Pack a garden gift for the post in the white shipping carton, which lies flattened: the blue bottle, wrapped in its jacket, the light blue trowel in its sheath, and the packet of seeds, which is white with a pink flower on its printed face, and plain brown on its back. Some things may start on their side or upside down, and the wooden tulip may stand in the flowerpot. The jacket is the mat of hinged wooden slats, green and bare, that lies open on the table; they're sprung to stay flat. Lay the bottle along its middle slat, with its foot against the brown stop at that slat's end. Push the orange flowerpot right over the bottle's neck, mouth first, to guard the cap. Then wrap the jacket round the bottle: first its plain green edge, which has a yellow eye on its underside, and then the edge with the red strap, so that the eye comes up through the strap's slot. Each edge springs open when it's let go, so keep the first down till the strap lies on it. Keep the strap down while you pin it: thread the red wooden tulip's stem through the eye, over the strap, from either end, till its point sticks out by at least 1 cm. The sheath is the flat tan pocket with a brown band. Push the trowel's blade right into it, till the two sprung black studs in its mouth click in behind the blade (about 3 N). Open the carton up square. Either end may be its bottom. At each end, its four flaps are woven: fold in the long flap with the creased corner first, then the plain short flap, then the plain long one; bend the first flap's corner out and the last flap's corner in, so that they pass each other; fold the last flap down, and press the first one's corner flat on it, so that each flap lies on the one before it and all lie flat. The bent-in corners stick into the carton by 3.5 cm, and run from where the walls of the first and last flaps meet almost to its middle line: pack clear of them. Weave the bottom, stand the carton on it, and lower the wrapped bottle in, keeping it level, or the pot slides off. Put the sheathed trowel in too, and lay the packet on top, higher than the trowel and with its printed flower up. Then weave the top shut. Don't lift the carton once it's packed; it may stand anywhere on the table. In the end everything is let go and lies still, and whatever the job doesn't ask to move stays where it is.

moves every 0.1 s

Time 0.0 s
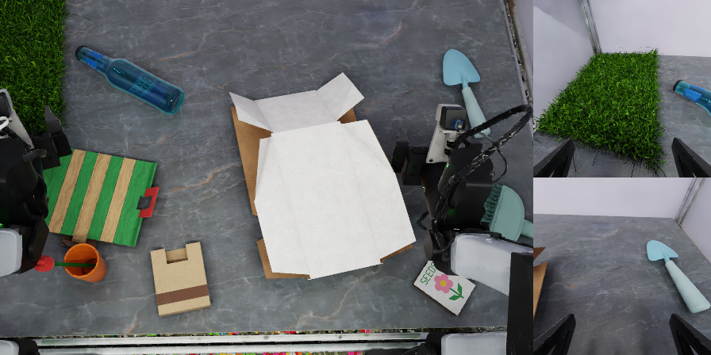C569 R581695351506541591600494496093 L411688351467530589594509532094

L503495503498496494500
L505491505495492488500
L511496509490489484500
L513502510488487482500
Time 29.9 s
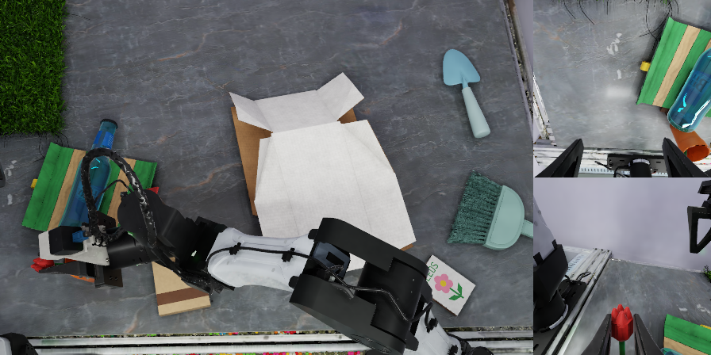C569 R433680290403518483481494598023 L406677317500600500600500510076

R499503501500500501488
R499504500500500500488
R499503500500500500494
R499504500500501500494
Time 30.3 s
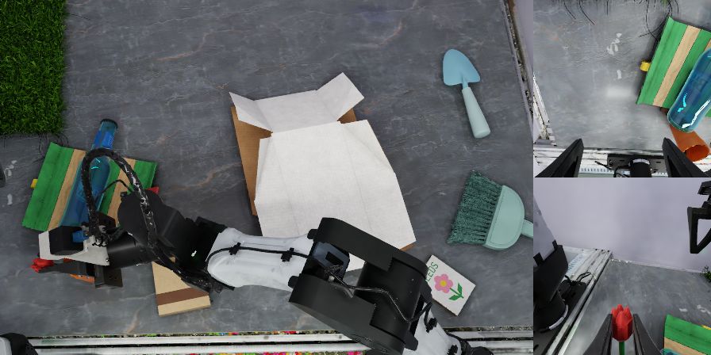C569 R432680290403518482481494598021 L406677317500600500600500510076

R499504501500501500494
R499504501500501500504
R499504502
R499504502
R499504502
R499504502
R499504502
R499504502
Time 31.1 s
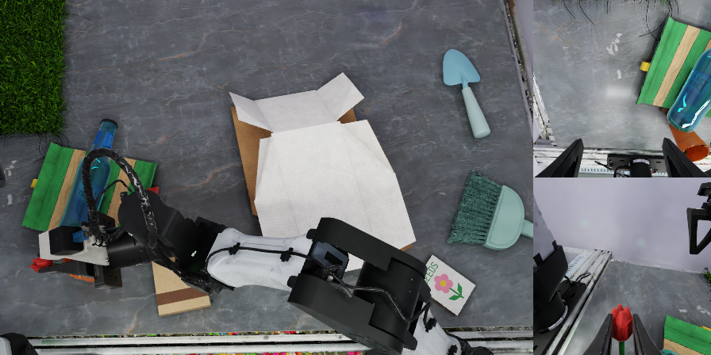C569 R432680290403517482481494598021 L406677317500600500600500510076

R500504501
R500504501
R500504501
R500504501
R500504501
R500483501
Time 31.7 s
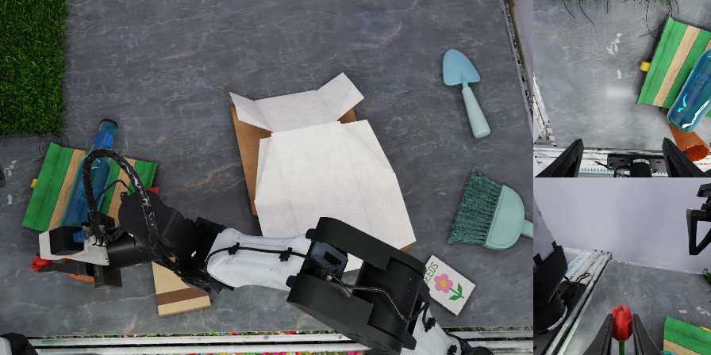C569 R432680290403517483481493598021 L406677317500600500600500510076

R499462501500500500500
R500448500
R502435499
R504426498501500503500
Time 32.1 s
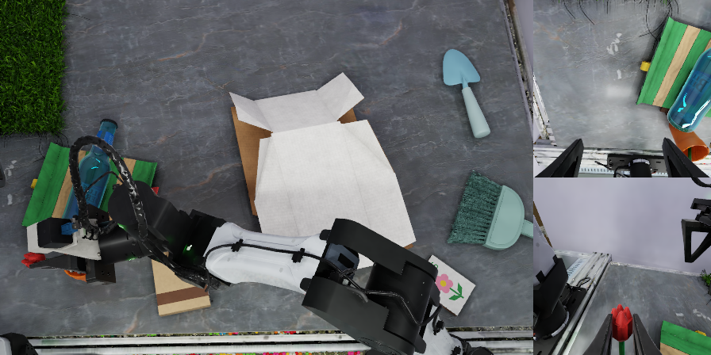C569 R431672290403519483481495598021 L406677317500600500600500510076

R505427498501500503500
R506440498499503499500
R506451498496507496500
R508466500493511491500
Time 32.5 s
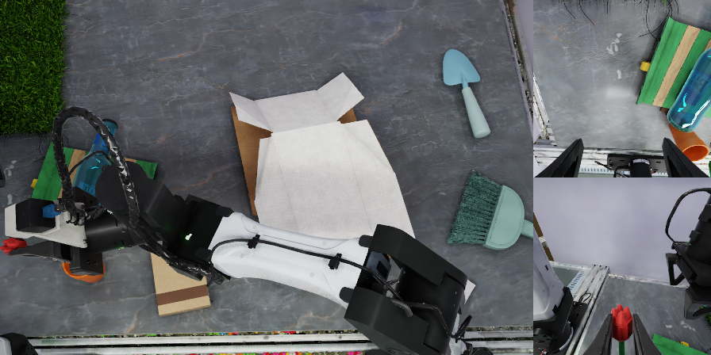C569 R431658291403519486485496599021 L406677317500600500600500510076

R509474502491515489500
R512480506489517487500
R514483511489518487500
R519486521489520487500
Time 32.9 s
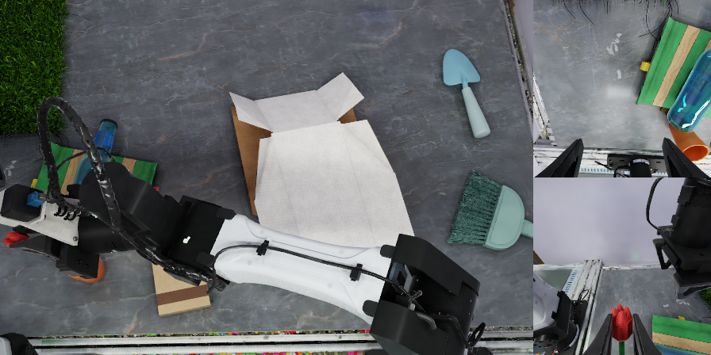C569 R432658293405530496498506600021 L406677317500600500600500510076

R522488528489521487500
R524497531489521486500
R524504531489520485500
R526511534488520484500
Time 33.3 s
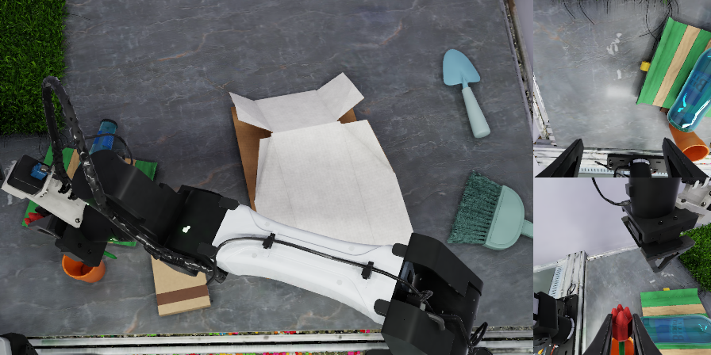C569 R436661300411545509518516597021 L406677317500600500600500510076

R526518534488520483500
R519515524491515487500
R520521523491514487500
R523523525490515486500
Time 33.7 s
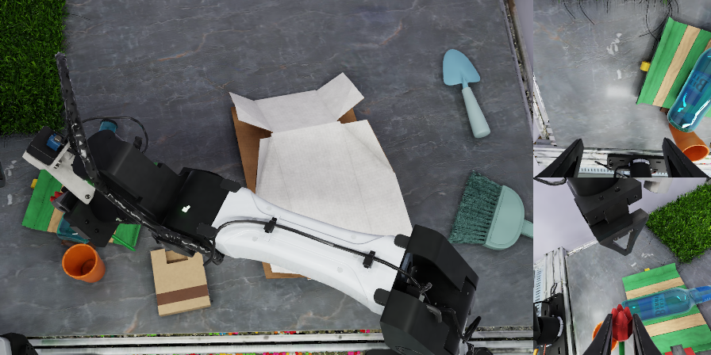C569 R442667309421559519538522590021 L406677317500600500600500510076

R526521532489517485500
R528520538489518485500
R523514526492514488500
R525517523492513488500
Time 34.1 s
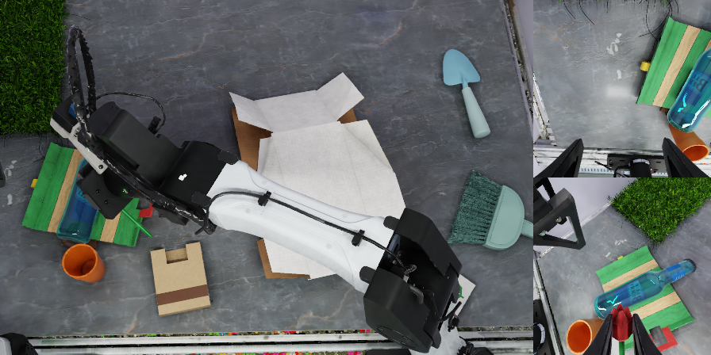C569 R448673320433570525555524580021 L406677317500600500600500510076

R526520523491513487500
R520514520493511489500
R524516525492513488500
R527519527491514487500
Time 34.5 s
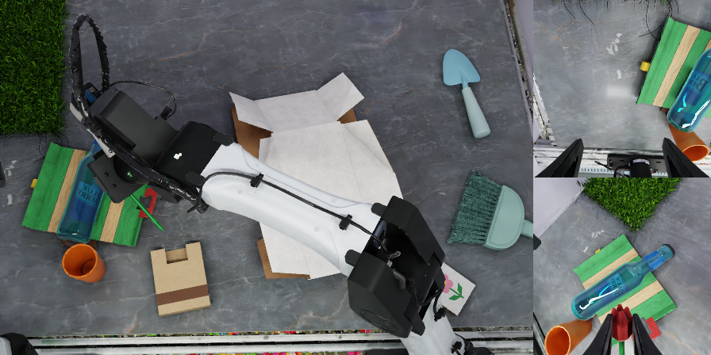C569 R452678327443578527566524571021 L406677317500600500600500510076

R523514520493511489500
R526518522492513488500
R529520523490514486500
R523514518492511489500
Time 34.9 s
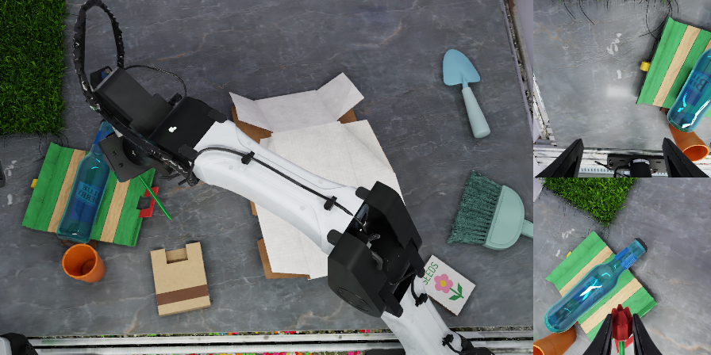C569 R456684336454584528577522560021 L406677317500600500600500510076

R527518521492512488500
R531521520491512487500
R528520522492511488500
R529525523493507490500
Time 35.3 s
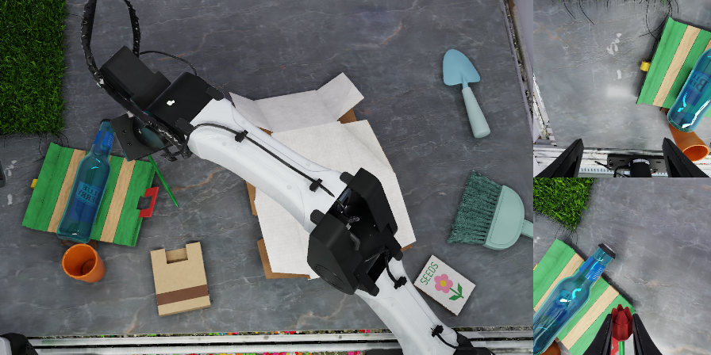C569 R461690344464589527584519550021 L406677317500600500600500510076

R529530522494502493500
R525529522495498496500
R517521515496497498500
R512516515498496500500
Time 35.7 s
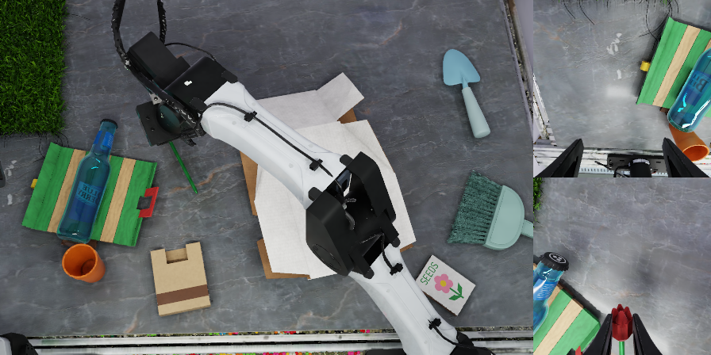C569 R469698353469592524587518546021 L406677317500600500600500510076

R509511514500496501500
R507508515501496501500
R508508514501496501500
R508508513500497500500
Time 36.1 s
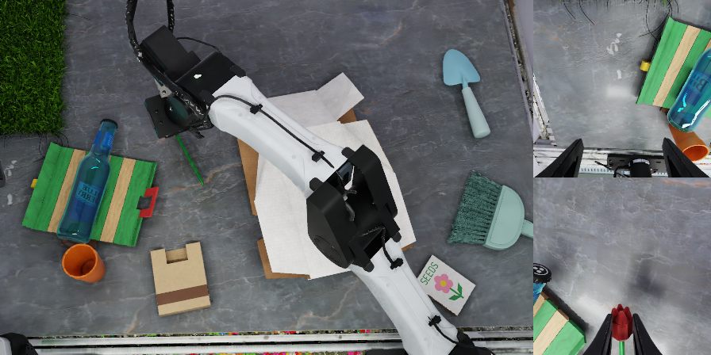C569 R471701358467591525586518547021 L406677317500600500600500510076

R506505511
R505503508
R503500507500497501500
R505496501500498500500
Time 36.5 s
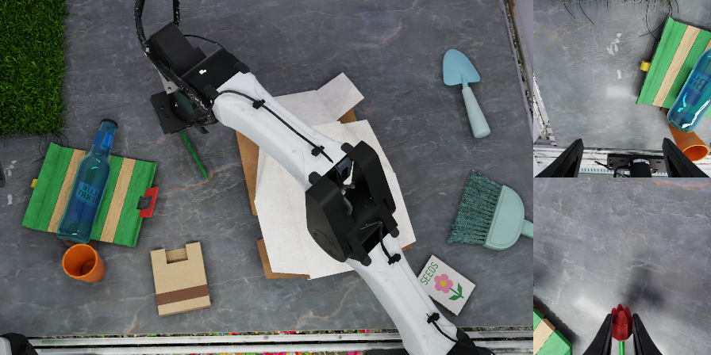C569 R472704360467591525586518548021 L406677317500600500600500510076

R505493497500498499500
R505493494
R505493494
R504492495
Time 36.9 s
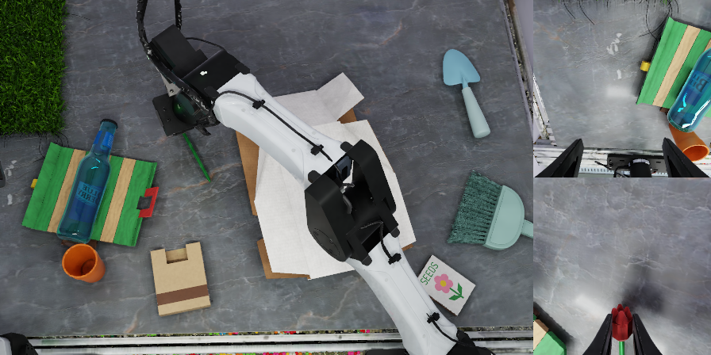C569 R473705360468592524586518547021 L406677317500600500600500510076

R502486497
R502485498
R502485497
R502485497
R502485497
R502485497
R502485497
R502485498
R502485498
R502485498
R502485498
R502489498
R502492498
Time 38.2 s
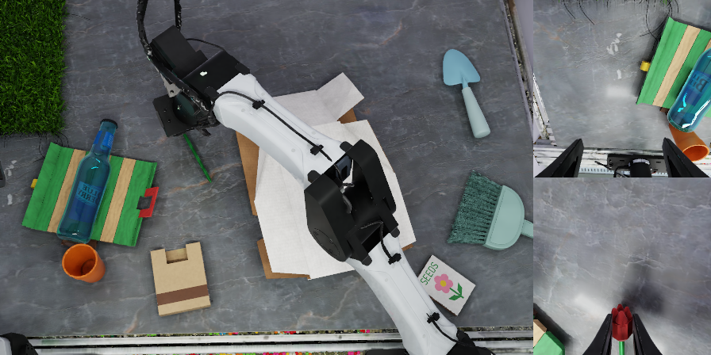C569 R473706360468592523586518548021 L406677317500600500600500510076

R501494498
R500493499
R500494500
R501497500
